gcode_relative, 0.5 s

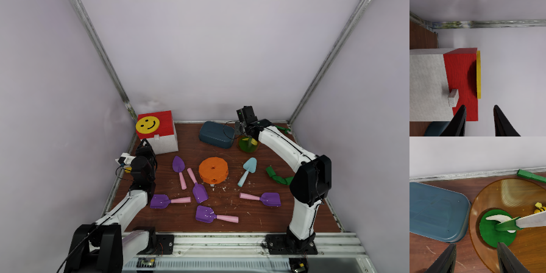R 511 -146 196, 69 -10 -72, -12 -99 2, 46. L 381 352 236, 96 29 0, 0 -1 100, 36. Camera -49 63 800, 64 1 -77, 0 -100 -1

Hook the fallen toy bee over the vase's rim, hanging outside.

T1 G91 G1 X-47.8 Y-94.5 Z22.7 A-2.3 B7.2 C0.4 S90.0
T2 G91 G1 X0.0 Y0.0 Z0.0 A0.0 B0.0 C0.0 S36.3
